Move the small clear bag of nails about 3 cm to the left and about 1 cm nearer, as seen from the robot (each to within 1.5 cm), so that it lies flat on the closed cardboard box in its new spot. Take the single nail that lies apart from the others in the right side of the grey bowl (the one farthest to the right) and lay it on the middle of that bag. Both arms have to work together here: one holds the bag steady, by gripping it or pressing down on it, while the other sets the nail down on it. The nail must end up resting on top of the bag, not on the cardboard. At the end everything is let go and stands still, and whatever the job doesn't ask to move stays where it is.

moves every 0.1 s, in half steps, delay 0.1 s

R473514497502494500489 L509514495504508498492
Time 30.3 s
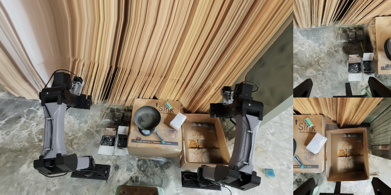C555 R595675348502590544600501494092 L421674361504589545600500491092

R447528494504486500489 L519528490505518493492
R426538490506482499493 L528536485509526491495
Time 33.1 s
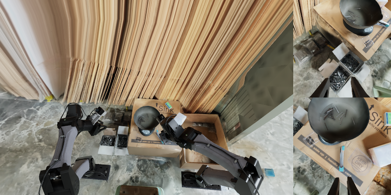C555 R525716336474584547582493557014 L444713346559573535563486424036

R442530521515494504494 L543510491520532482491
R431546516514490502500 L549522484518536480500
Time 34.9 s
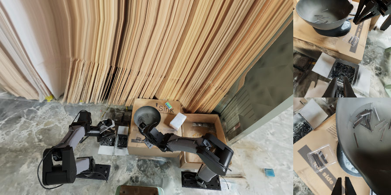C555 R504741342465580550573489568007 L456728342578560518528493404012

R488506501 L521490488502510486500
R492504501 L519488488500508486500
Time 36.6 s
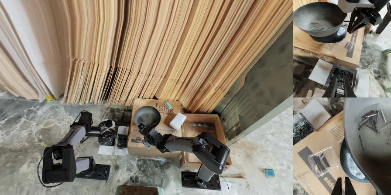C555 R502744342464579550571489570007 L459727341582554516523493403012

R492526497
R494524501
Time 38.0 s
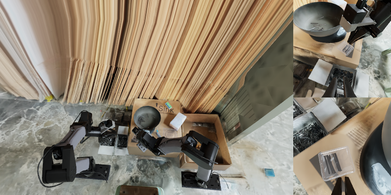C555 R494748339461578550568488572007 L459727341582554516523493403012

R486502498496506496500
R484504498496506496500
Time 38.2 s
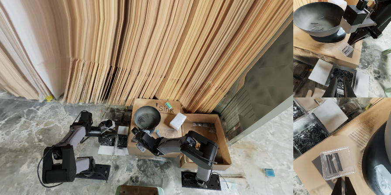C555 R493748339461578550568488572007 L459727341582554516523493403012

R490504499496506496500
R498504500496506496500
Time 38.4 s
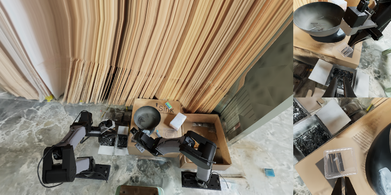C555 R491748338461578549568488572007 L459727341582555516523493403012

R504504502496506496500
R504504502496506496500
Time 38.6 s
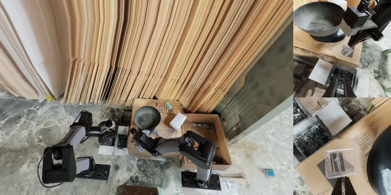C555 R491748338461578549568488572007 L459727341582555516523493403012

R504504502496506496500
R504504502496506496500
R504504502498506496500
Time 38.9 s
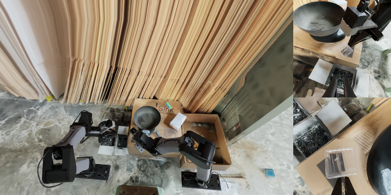C555 R491748338461578549569489572007 L459727341582555516523493403012

R504504502
R504502500
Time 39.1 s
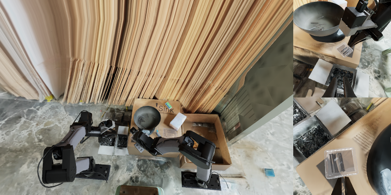C555 R491748339462578549570489571007 L459727341582555516523493403012

R504502500
R504502500
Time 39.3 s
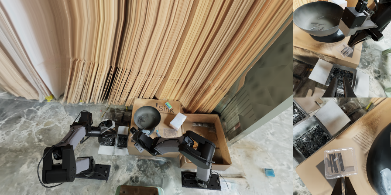C555 R491748339463579549570489570007 L459727341582555516523493403012

hold
hold
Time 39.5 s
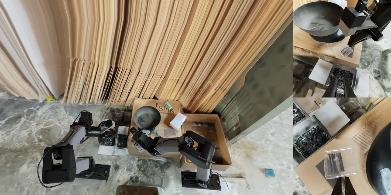C555 R491748339463579550570488570007 L459727341582555516523493403012

hold
R507494493
R513486488
R516460484
R520436480
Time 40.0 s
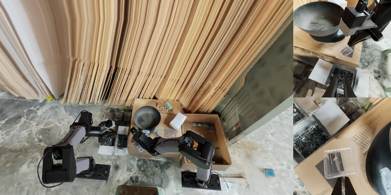C555 R492748338465579550570488570007 L459727341582555516523493403012

R516408482496498496500
R505386491496500498500
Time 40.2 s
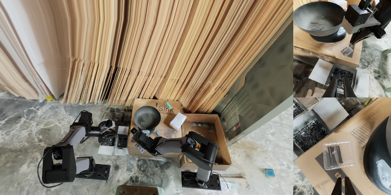C555 R495745336467582548569486571007 L459727341582555516523493403012

R496378496494500497500
R505384506489500493505 L510508499502504498500
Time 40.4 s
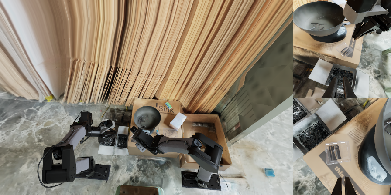C555 R493736337468582547569486571007 L459727341582555516523493403012

R521394512485500488505 L520516502502508498500
R530406513482498486500 L527520505504510496500
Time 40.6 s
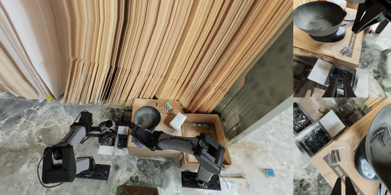C555 R492728337471584545569486571011 L460728339583555513521491403012

R542430533480498484500 L528520515507508495500
R552456548480496484500 L527522521509508495500
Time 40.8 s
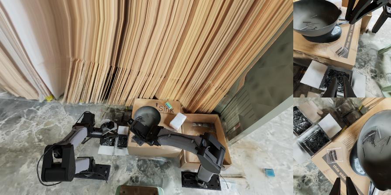C555 R494721341475587543570486570011 L462730338583555510518490402012

R553478556480494482500 L527518523511508495500
R549500559478492480500 L529518527511508493500
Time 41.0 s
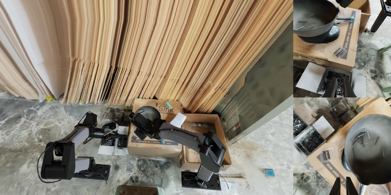C555 R498718347479589541571485569011 L464732338583555508515491402012

R543506560478488482500 L531516527513508492500
R539502560480488486500 L531516525511508493500
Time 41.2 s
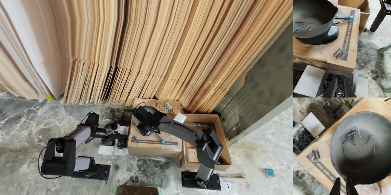C555 R502719353485592536570484569011 L466734338584554506513491401012

R539500564481488488500 L531514525513508490500
R538498566481488488500 L533514524513508490500
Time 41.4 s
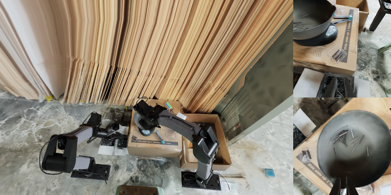C555 R506720359489594533570484570011 L468736339584554504510492401012

R535500564481488488500 L533514522513508490500
R537516558481490490500 L537512524513508490500
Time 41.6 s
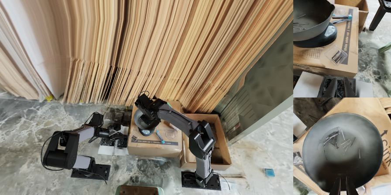C555 R508720366493595530569483570011 L470738339585553503508492401012

R538530550483490490500 L537510524513506490500
R535536542483490492500 L535510524511506491500
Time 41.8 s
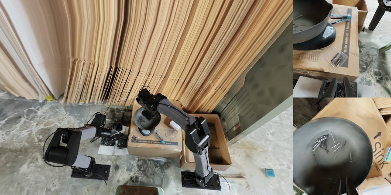C555 R511722371496596527568483571011 L473739339585552501505493400012

R521526528488490497500 L525504523511504491500
R510524517492490503500 L521502524511502491500
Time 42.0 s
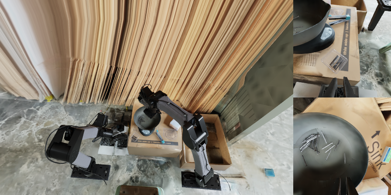C555 R514726375500597523567483572011 L475741339585552500504493400012

R503524508494492505500 L521500522511502493500
R499530506497494506500 L522502516509502493500
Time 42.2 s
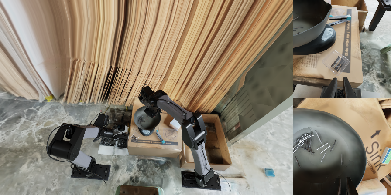C555 R515726375500597523566483573011 L476741340586551501504495400012

R501538506495494507500 L520502514507502493500
R501540508497496506500 L516504516507502493500
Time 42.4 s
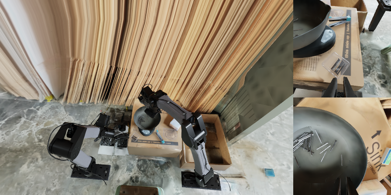C555 R515728375501598522566483574011 L477741340586551500503495400012

R499534510497496508500 L514502517507502495500
R497530510499496508500 L512502517507502495500
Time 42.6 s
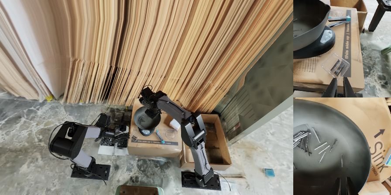C555 R516731375501598521566484574011 L478742340586550499503495400012

R495528511499496508500 L514498517507502495500
R497528510499496508500 L512500517507500495500
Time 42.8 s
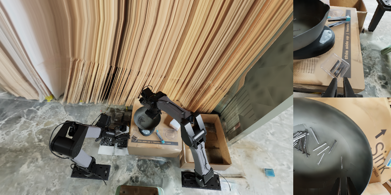C555 R516732375501598521565483574011 L478742340586550499502495400012

R497528510499496508500 L512500517507500495500
R499522508499496508500 L510498517509500495500
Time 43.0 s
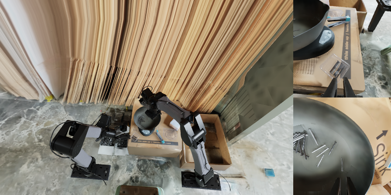C555 R516733375501598521565483574011 L479742340587550499502495400012

R497516508499498508500 L508500515507500495500
R497512506499498508500 L506500513508500497500
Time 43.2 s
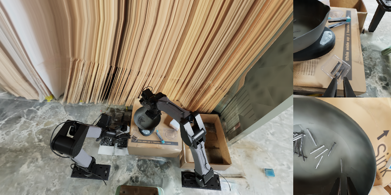C555 R516734376501598521565483574011 L479742341587550499502495400012

R497510506499498508500 L506500513506500497500
R497510506499498508500 L505500511506500497500
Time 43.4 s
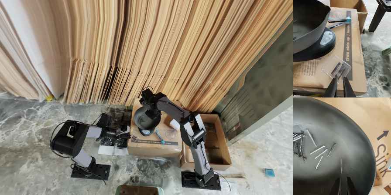C555 R516734376501598521565483574011 L479742341587550500502496400012

R496510504497498508500 L505500511506500497500
R498510504499498506500 L505498509506500497500
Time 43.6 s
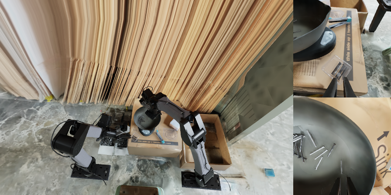C555 R516735376499598521566484574011 L479742341587549500502496400012

R496506502 L503498508
R496504500 L500498504
